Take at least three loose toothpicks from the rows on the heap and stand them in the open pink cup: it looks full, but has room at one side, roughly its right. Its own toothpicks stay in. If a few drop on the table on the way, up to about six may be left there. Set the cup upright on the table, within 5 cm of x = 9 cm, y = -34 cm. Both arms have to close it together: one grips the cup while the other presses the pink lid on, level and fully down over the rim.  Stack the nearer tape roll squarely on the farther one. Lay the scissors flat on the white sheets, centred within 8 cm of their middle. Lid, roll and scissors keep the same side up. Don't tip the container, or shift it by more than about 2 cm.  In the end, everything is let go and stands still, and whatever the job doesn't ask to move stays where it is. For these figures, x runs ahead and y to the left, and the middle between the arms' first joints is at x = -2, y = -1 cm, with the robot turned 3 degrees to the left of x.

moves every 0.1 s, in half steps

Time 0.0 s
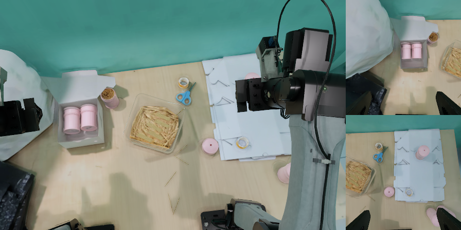C567 R547630319495588547599500512092 L409630304493588548599500514092

R483508525502494500472
R466516551502486500472
R434530584502476500486
R413540598502472500500
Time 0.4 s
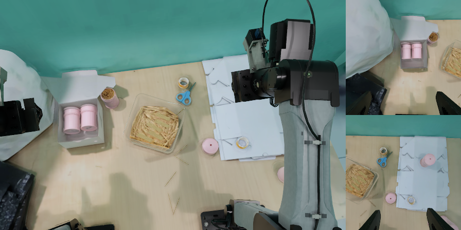C567 R542632326491588547598499519065 L409630304493588548599500514092

R395546597504470501500
R389548588504470501500
R381552574504470501500
R376556565502472500500
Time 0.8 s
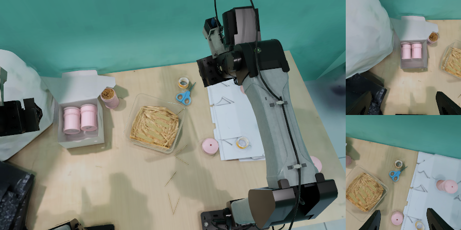C567 R521642344480586547592500539064 L409630304493588548599500514092

R373560552502472502500
R370562545502474502500
R366562533504474503500
R362566524502474502500
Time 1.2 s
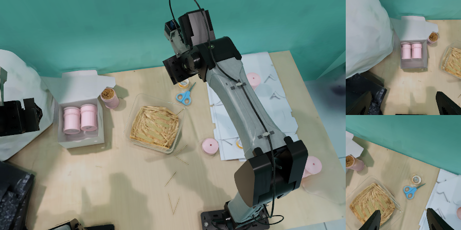C567 R501651352472584546585500552064 L409630304493588548599500514092

R362570511502474500500
R363572504502474500500
R363572493502476500500
R365574484502476500500
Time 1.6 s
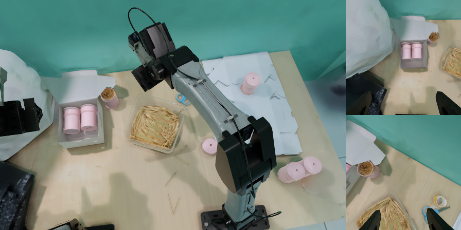C567 R477662353464583542576500566064 L409630304493588548599500514092

R369578474500476502500
R370578466500476502500
R388578467500480500500
R402578470500484500500
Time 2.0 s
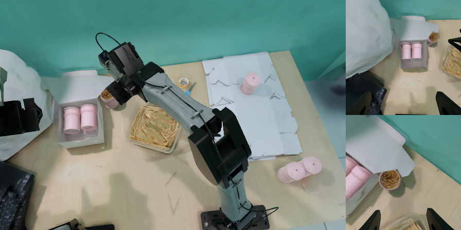C567 R455675349457582537565500576064 L409630304493588548599500514092

R435566486500490500500
R462556499
R485536505
R491518503
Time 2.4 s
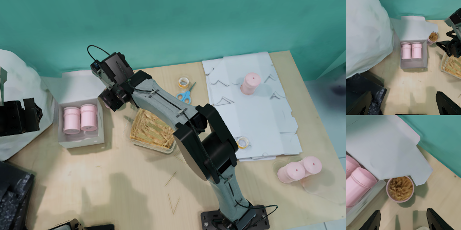C567 R447684347455582535562500579064 L409630304493588548599500514092

R494508501
R494504501
R494506501
R494506501
R494506501
R494506501
R494504501
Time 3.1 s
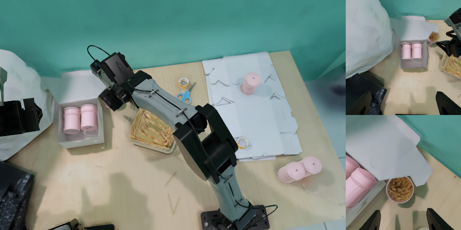C567 R447684347455582535562500578064 L409630304493588548599500514092

R494506499
R494504499
R494502499
R494502499
R494502499
R494502499
R494502499
R494502499
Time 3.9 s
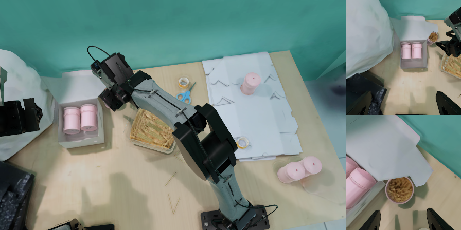C567 R447685347455582535562500578064 L409630304493588548599500514092

R496502497
R496498499
hold
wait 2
R494510501
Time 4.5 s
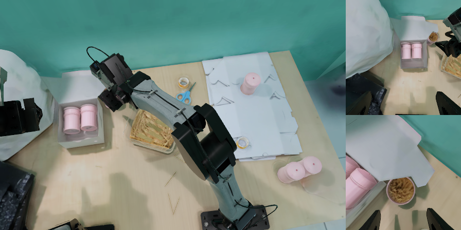C567 R446685347455582535562500579064 L409630304493588548599500514092

R489522504
R485532503
R487538504
R481516513504500503500
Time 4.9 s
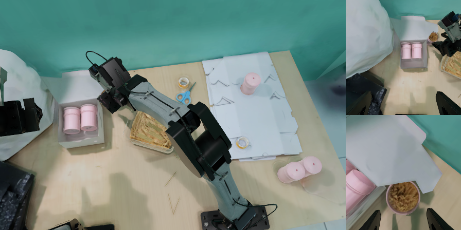C567 R444691348455582535562500579064 L409630304493588548599500514092

R474494522507502507500
R475494524507502507500
R475496524507500505500
R480502519505500505500
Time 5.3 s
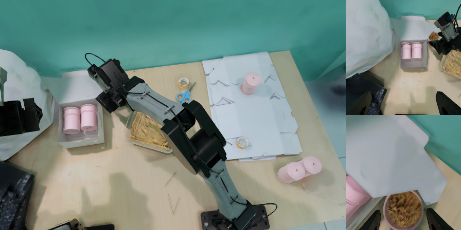C567 R442693350454581537562500578064 L409630304493588548599500514092

R483506517
R483502515
R483498515
R483492515
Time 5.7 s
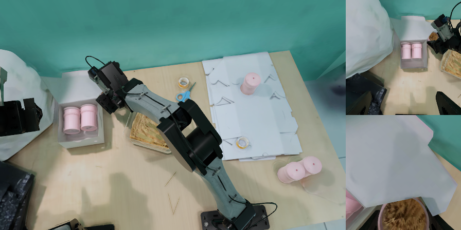C567 R440698351454581536562500578064 L409630304493588548599500514092

R483490515
R495502505500500500500
R505518495496500497500
R505512495
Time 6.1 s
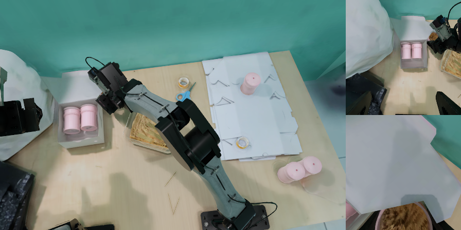C567 R440699351455581536562500578064 L409630304493588548599500514092

R505508495
R505508495
R505508495
R505508497
R505506497
R503504496
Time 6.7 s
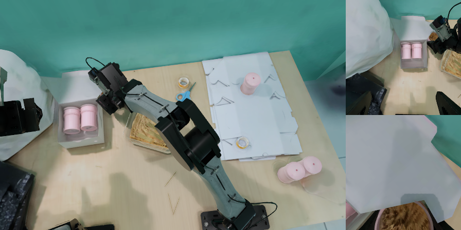C567 R440700351455582536562500578064 L409630304493588548599500514092

R503504496
R502504498
R503504496
R503504496
R503504496
R503504496
R502504498
R502504498
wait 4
R502502498500500500495
R500500500500500500495
R500498500500500500490
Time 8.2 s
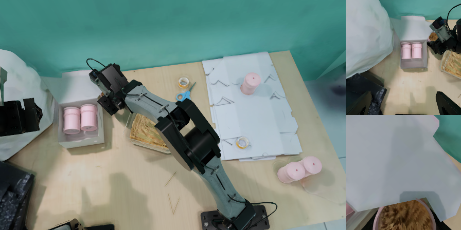C567 R441701351455582535562500578058 L409630304493588548599500514092

R498496502500500500490
R498496502502500500490
R498494502502500500490
R498496502500500500490
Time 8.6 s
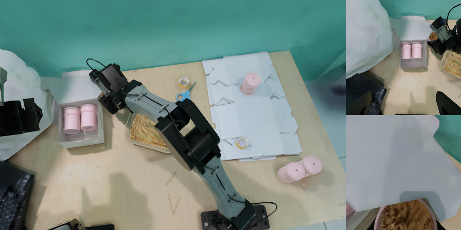C567 R441701351455582535562500578051 L409630304493588548599500514092

R498496502500500500495
R498494502502500500495
R497478504504500503495
R495460505505500505505
R500458502507500505500
R502454500507500505500
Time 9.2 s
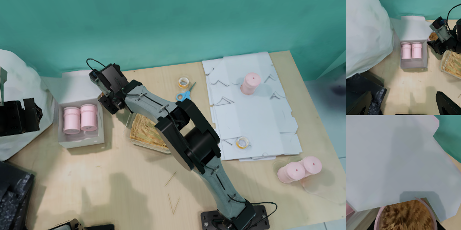C567 R441701350455582535562500578051 L409630304493588548599500514092

R516454503507502505500
R525454509507504505500
R517452495505498505500
R508448479504490503500
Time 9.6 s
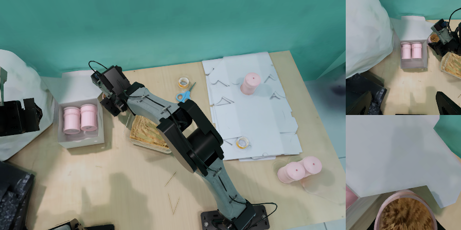C567 R443701348456583535562500578051 L409630304493588548599500514092

R508414499507496507500
R513380527512506510500
R502352521516504513500
R488330512518500515500
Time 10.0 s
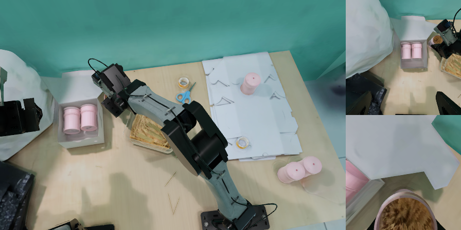C567 R445697346458585532562500579051 L409630304493588548599500514092

R504314521518498515500
R527310531518498515500
R579354537515498507500
R626396543510500500500
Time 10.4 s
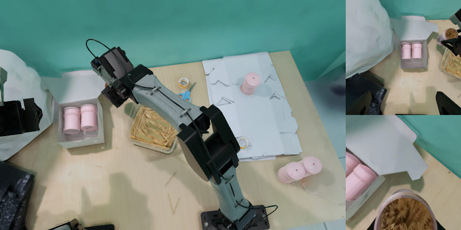C567 R453679348459585534563499578051 L409630304493588548599500514092

R653416540509502496500
R660430527505500493500
R652428511507496495500
R650424505509494497500
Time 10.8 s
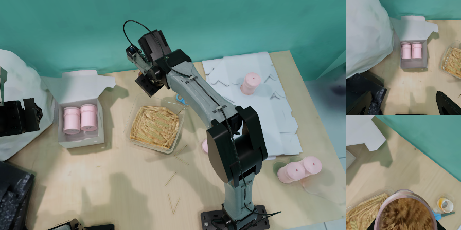C567 R480674353468589534567496574051 L409630304493588548599500514092

R650422491509494497500
R650426480507494497500
R645432465507494497500
R642434459506494499500
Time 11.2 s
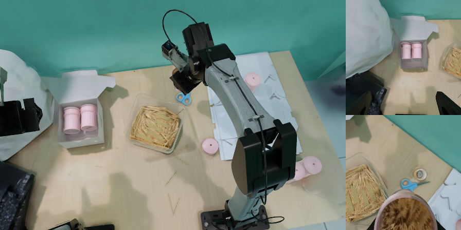C567 R504668350473591532570495571051 L409630304493588548599500514092

R636438443506494499500
R632440434508492501500
R623444419508492501500
R616448409508492501500
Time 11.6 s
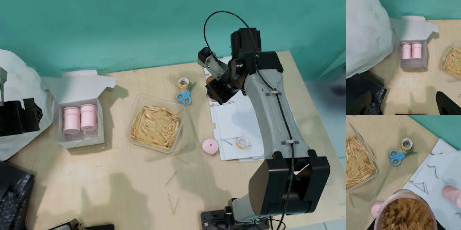C567 R529663340477593529573497569051 L409630304493588548599500514092

R604454397508494503500
R597462392508494503500
R589482388509496506500
R585498389511496506500
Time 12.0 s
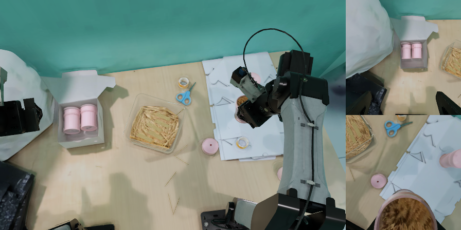C567 R551661318478594527577500563051 L409630304493588548599500514092

R577524390513498508500
R570538395515498509500
R561556399521500510500
R554564404527502507500
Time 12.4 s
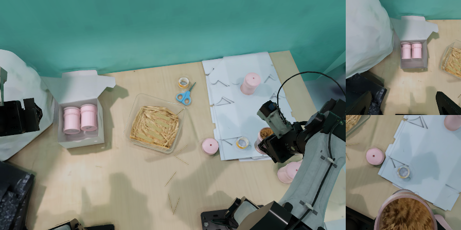C567 R566672298475592529584505554051 L409630304493588548599500514092

R535572409536504504500
R520574412540506501500
R500570431541504497500
R493566450540504491500
